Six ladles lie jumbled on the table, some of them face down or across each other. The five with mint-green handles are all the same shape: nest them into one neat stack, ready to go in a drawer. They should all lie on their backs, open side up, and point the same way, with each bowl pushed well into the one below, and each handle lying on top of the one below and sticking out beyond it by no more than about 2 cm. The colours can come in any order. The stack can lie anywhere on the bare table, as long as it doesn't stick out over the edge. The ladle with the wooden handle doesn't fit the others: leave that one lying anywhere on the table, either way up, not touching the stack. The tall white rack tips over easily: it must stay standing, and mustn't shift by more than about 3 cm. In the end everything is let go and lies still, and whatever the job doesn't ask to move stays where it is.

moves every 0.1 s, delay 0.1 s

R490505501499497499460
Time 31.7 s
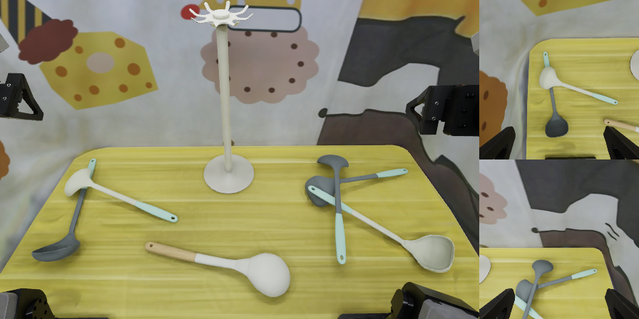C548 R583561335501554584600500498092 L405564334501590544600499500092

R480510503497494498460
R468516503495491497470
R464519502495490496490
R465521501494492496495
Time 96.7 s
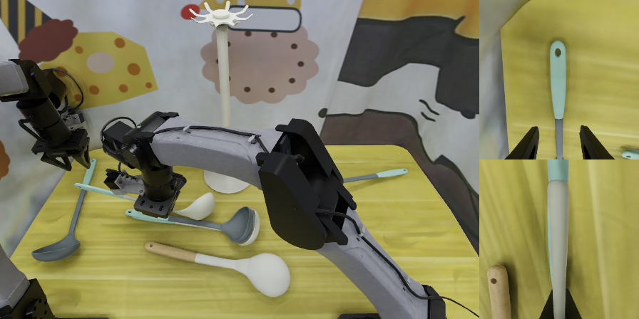C548 R455629325483598504521499598006 L395624356500600497599501516043

R496482500500498505494 L497502504502498498500
R496482500500498505494 L497501504
R496482500501498505494 L498501504
R496482500501498505494 L499500503
R496483500501498505494 L500500503
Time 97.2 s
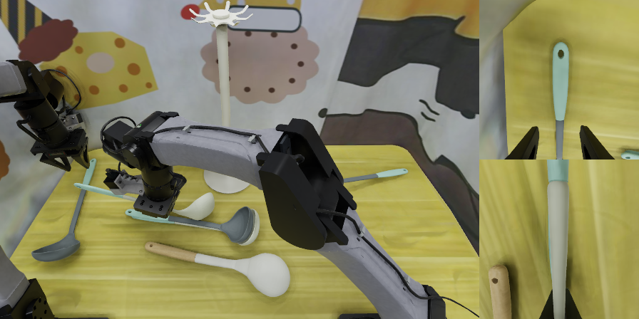C548 R455628324482598504521500598006 L394624356501600498598499517043

R497486500500498504494 L500500503
R497488500500498504494 L500500502
R498489500500498503494 L500500502
R498489500500498503494
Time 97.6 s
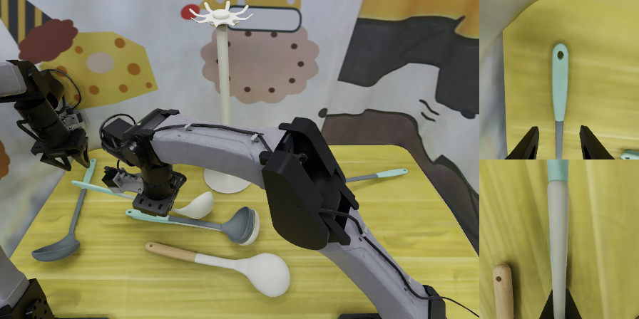C548 R455627324481598504521500598006 L395624356501600498598499517043

R498489500501498503494
R498489500501498503494
R498489500500498503494
R498489500501498503494
R498489500501498503494
R498489500501498503494
R498489500501498503494
R498489500501498503494
R498490500500499503494
R499493500
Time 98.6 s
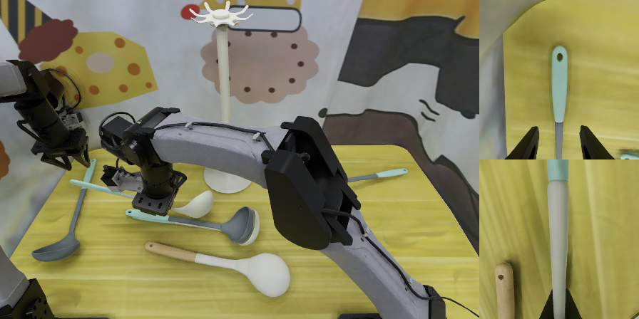C548 R455625324480598505520500598006 L395624357501600499598499517043

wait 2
R501502501
R501502501
R500494501
R499485500
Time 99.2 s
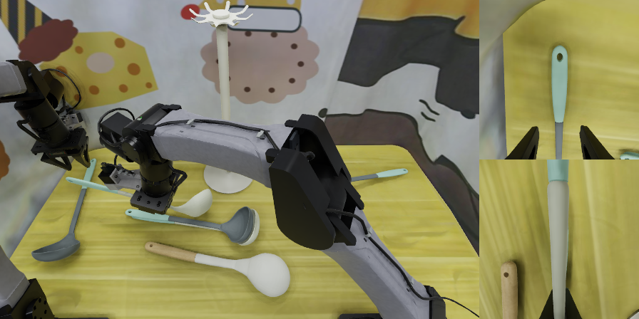C548 R454624324478597504519500598006 L395624357501600499598499517043

R501471500501499499494
R502460500
R515465500504495495494 L509497495499503497506
R529478499506492491494 L519495490499507495506
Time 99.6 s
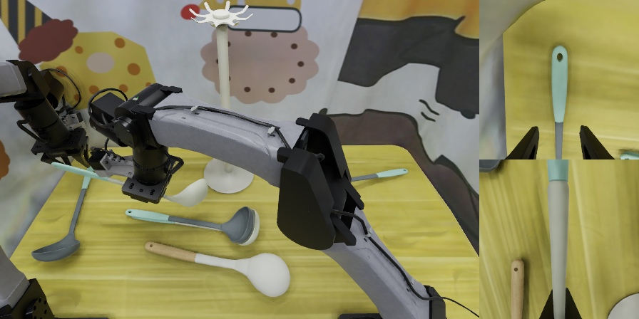C548 R452612326472596507519498598006 L395624357502600499598499517045

R541495498508489487494 L531492482498511492500
R545496500511488487494 L541489474498515490500
R541492505515488490494 L546482472498517489500
R535490510517488494494 L549476471500518489500
